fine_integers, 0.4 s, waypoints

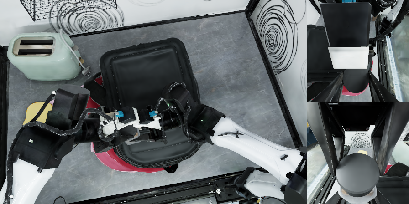R 220 45 224, -9 93 -36, 100 8 -2, 45. L 219 55 290, 6 -72 -69, -100 -10 2, 48. Camera 76 8 894, 32 -6 -95, -18 -98 0
21972,4461,22442,-14098,-15118,-9414,4549,21939,5473,29011,18393,-16591,7720,4757

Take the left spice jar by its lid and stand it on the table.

21994,4505,22691,-14017,-15123,-9481,3790,21893,5519,28810,18510,-16635,7630,3355
